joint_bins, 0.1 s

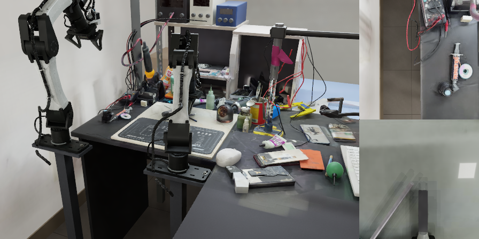R joints 17 130 105 -64 1 18, 422 -99 25, 3 0 -100, -1 -100 0, 7. L joints 12 77 99 -84 5 10, 274 270 302, 46 1 -89, 0 -100 -1, 94. Camera -904 -612 619, 84 35 -41, 39 -92 0

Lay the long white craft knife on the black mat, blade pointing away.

130 122 123 126 128 130 0 128 128 128 128 128 128 255
